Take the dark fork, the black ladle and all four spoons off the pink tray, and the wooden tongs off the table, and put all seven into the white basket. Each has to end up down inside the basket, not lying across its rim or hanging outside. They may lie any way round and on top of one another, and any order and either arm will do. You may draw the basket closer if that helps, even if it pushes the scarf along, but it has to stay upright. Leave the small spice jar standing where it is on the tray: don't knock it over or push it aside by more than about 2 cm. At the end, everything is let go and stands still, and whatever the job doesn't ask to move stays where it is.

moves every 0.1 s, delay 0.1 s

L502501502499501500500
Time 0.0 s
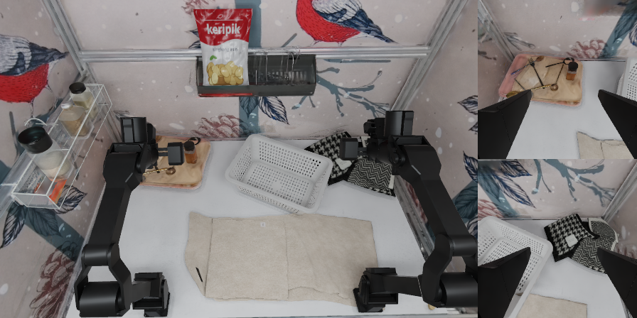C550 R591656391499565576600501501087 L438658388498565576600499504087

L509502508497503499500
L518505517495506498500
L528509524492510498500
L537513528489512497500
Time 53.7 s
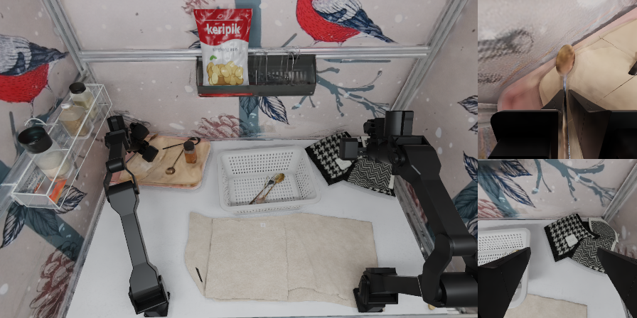C550 R591656391499565576600501501087 L397723456515572567582529450005

L501503499499500500495
L500502500500500500495
L500498499
L501492499
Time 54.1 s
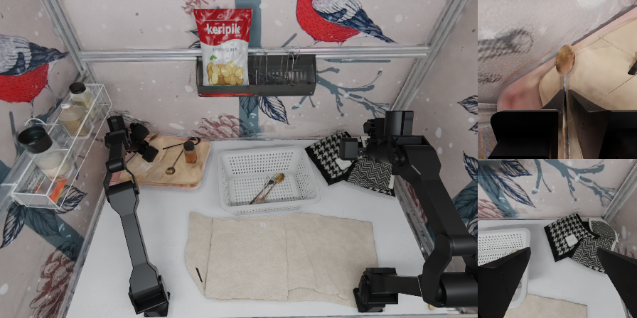C550 R591656391499565576600501501087 L397723456515572567582529450005

L500487499501499500495
L499484499502499499495
L499481499503498499495
L499479499504498499495
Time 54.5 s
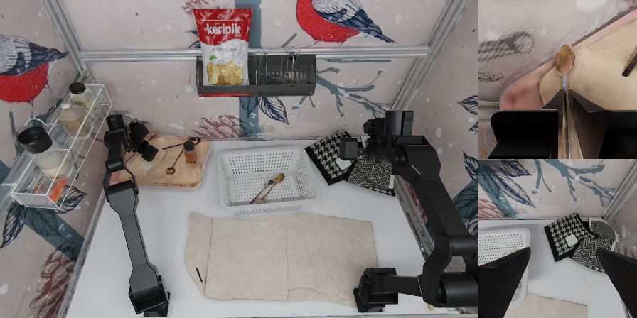C550 R591656391499565576600501501087 L397719454515572567583528451005

L500486499503499500495
L499492500
L500496501
L499497501
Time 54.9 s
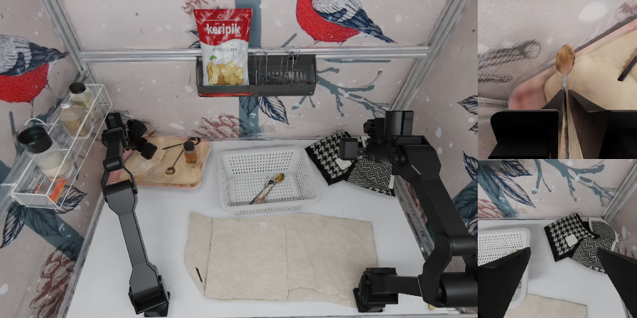C550 R591656391499565576600501501087 L397716454514571569583529453005

L499496501
L500497501
L499497501
L500497501
hold
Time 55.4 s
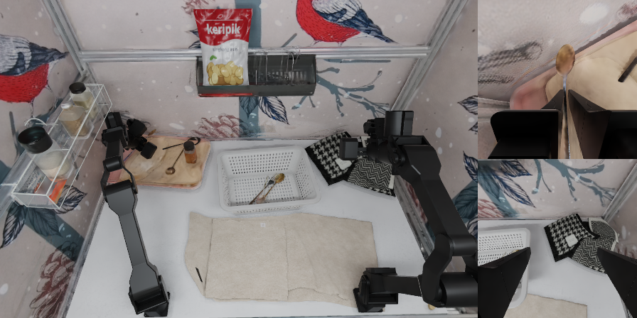C550 R591656391499565576600501501087 L397716455514571569583529453005

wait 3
L509496500500500499495
L537486501499503497495
L573471500499506495495
L607459493498509492495
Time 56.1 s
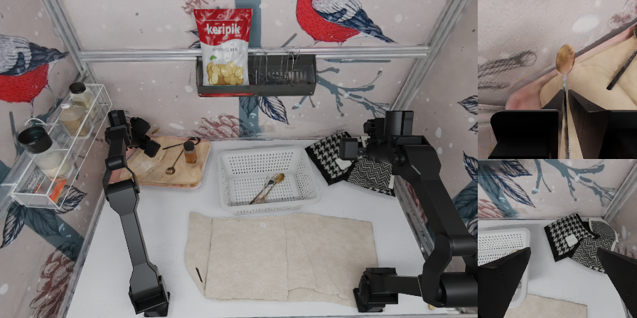C550 R591656391499565576600501501087 L416708455521571568582525449005

L629452480497510490495
L639449461495511489495
L639450442494512489495
L631454425493513489495
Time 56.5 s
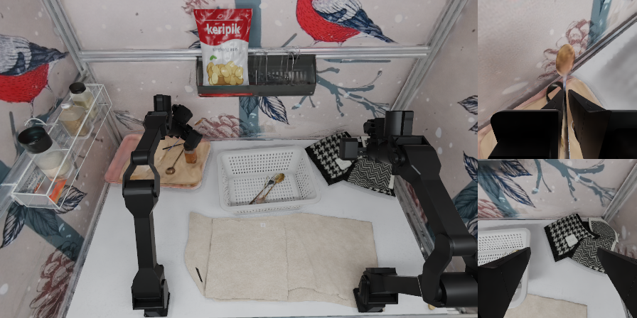C550 R591656391499565576600501501087 L465689442538570560577512437005

L614460414493512490495
L592466413493511491495
L569475420493509493495
L546483436494507495495
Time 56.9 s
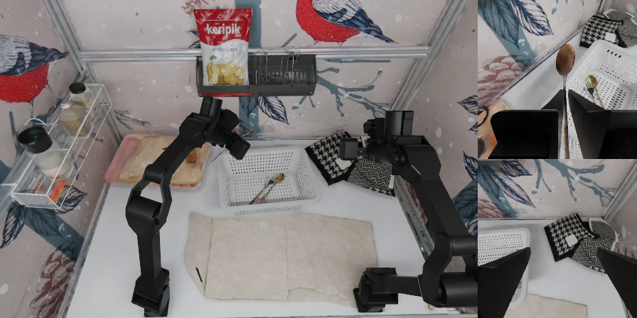C550 R591656391499565576600501501087 L505674409554570547567498426005

L525491460496504497495
L509496484
L501500497
hold
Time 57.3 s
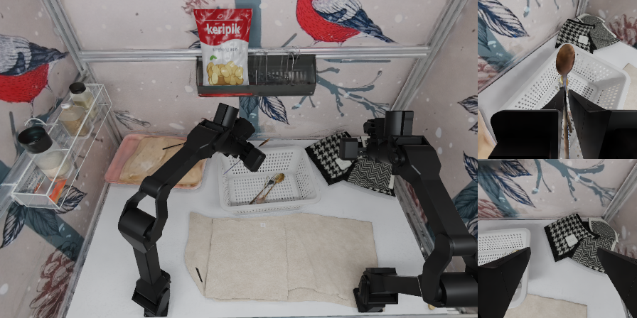C550 R591656391499565576600501501087 L511671399557569543565494424005

hold
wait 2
L505511503498499501495
L517536510495498502495
L529570516490497504495
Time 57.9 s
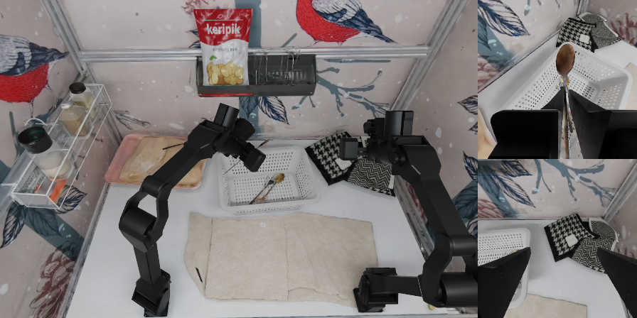C550 R591656391499565576600501501087 L515680401556572541566492425005

L535594516488495506495
L534602508488495507495
L528590501490495506495
L516560498493497505495
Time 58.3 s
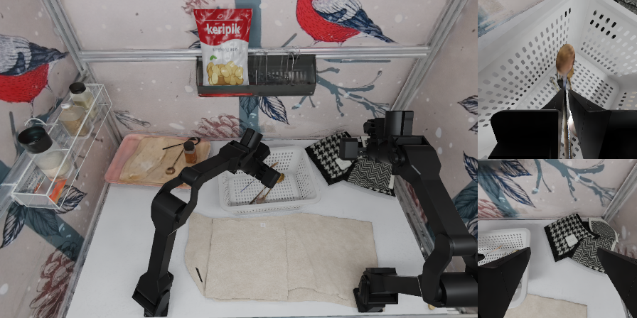C550 R591656391499565576600501501087 L526718403546583532571487431005

L506525499497498502495
L501503501
hold
hold
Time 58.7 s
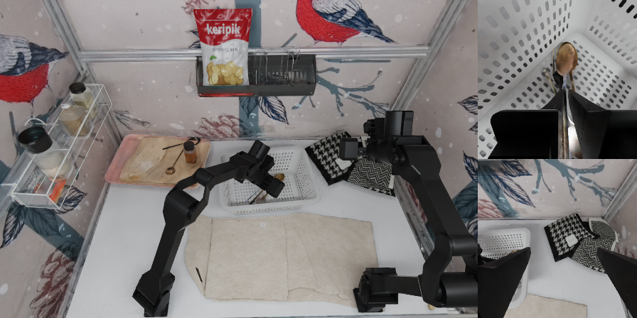C550 R591656391499565576600501501087 L527721403545584532572487432005

hold
L499499500500500500533
L499498500500500500533
L499492499499500501527
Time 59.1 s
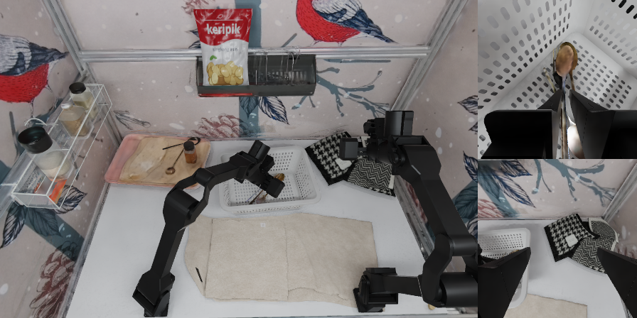C550 R591656391499565576600501501087 L527721403545584532572487432032

L497488496497500502506
L497485496496501502500
L498489497
L499494499
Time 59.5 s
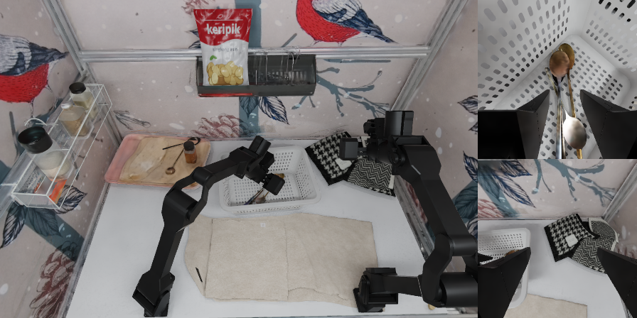C550 R591656391499565576600501501087 L526716401543586528573486433038

hold
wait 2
L493484510503500498500
L470445535512500494500
L439394558524500491500
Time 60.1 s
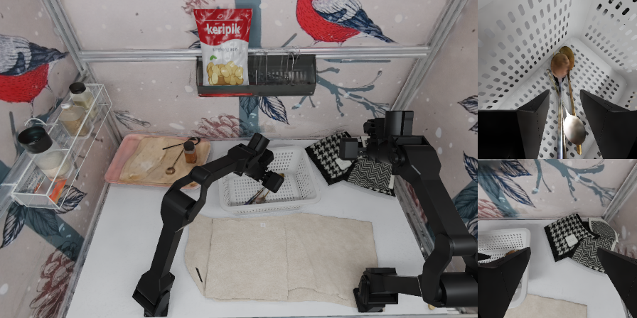C550 R591656391499565576600501501087 L519702410547580537572489431038

L409360560534500492500
L439410532522500496500
L436415517522500499500
L430408506525500501500
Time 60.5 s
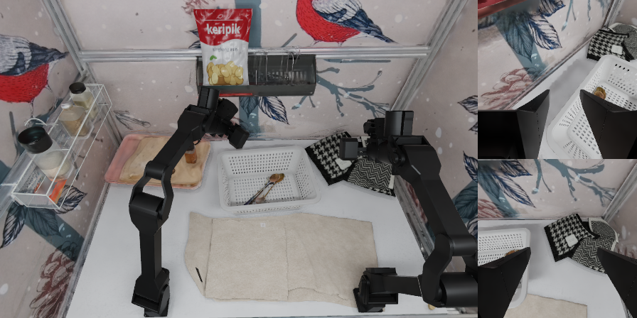C550 R591656391499565576600501501087 L490661426552560561571509430038

L433417501523498502500
L471459497512499502500
L499497499
L501504501
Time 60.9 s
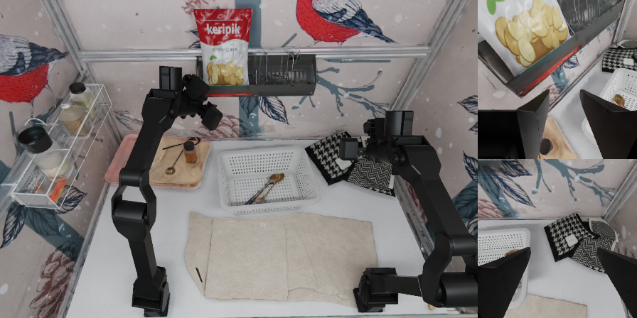C550 R591656391499565576600501501087 L478644426550550570572521434038

hold
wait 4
L496507506499500502500
L483524521499499506500
L466549539497500512500
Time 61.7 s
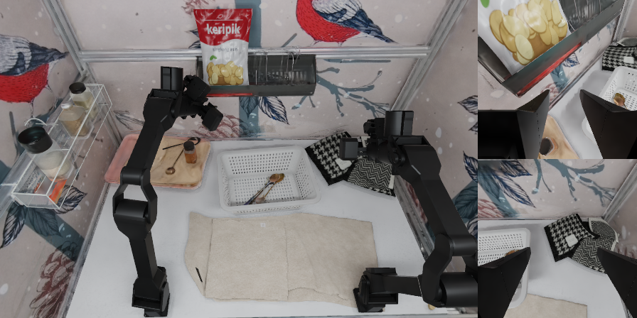C550 R591656391499565576600501501087 L474650431548553570570524433038

L448572551495500516500
L434588552493501519500
L425598545492503519500
L424600533492504516500
